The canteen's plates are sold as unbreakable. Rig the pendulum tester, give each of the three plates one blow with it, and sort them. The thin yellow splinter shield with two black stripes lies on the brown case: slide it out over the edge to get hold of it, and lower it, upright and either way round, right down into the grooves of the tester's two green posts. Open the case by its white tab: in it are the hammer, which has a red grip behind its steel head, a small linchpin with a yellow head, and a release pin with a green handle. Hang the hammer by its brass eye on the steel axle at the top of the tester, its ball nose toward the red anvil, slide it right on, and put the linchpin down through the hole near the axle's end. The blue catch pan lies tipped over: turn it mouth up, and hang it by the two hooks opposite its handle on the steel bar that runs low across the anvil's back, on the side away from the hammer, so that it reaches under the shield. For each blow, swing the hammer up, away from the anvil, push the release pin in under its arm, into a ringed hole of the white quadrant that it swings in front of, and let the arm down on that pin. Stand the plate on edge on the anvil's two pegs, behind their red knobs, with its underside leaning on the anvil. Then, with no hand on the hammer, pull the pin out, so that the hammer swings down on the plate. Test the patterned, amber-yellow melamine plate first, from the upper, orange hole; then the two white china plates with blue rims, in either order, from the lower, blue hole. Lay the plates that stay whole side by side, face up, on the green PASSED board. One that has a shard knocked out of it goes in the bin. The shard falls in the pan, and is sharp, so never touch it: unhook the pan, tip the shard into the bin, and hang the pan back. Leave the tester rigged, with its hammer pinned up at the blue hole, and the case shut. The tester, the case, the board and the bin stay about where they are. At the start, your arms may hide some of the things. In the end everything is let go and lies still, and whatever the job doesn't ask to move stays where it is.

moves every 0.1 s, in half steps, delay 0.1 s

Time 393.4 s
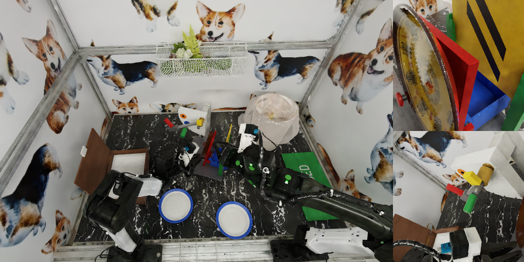C551 R519641352448525582571566526035 L506692370578528556558501419019

L518496518
L515496517
L515494517
L515492517
L517494516
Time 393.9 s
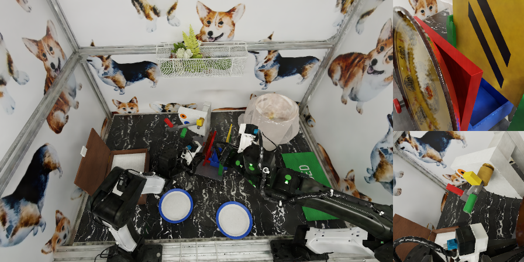C551 R519641352448525582571566526035 L508692372578528556558501419019

L514494513
L511494512
L507492510
L507492510
L507492510
L507492510
L507492510
L507492510
L507494510
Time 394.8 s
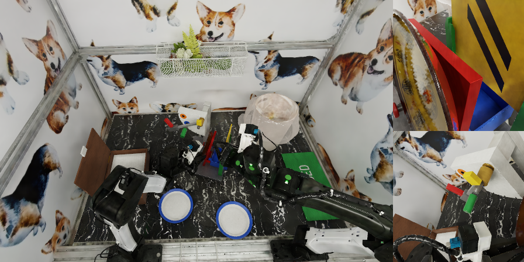C551 R519641352448525582571566526035 L509692372578528556558501419019

L505496506
L504498503
hold
hold
L501500502501500497481
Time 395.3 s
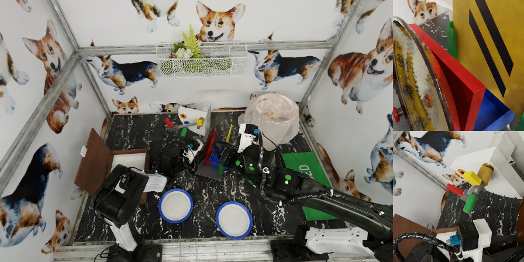C551 R519641352448525582571566526035 L510692373578527556558501419019

L501500502501500497481
L501500502502500499495
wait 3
L502496499
L502488499
L502480499
L502472499
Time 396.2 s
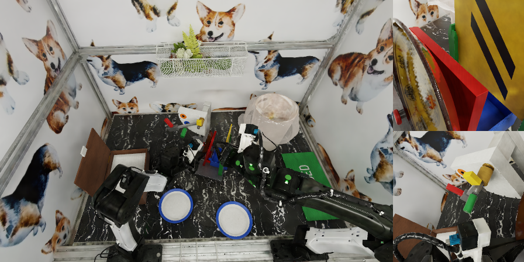C551 R519641352448525582571566526035 L510691374578526557558501419003

L501466497
L501460497
L501454497
L502446499
L503452501505500497497
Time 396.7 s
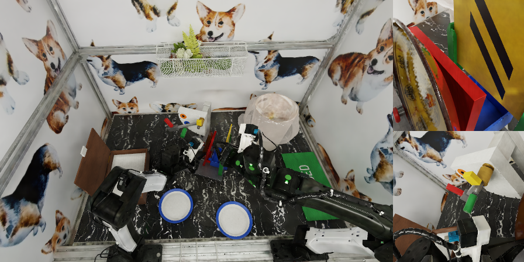C551 R519641352448525582571566526035 L510690373578530556558499419003

L503458501507500496497
L503466501505500497497
L500468500507500496497
L500466500507500496497
L501464502509500495497
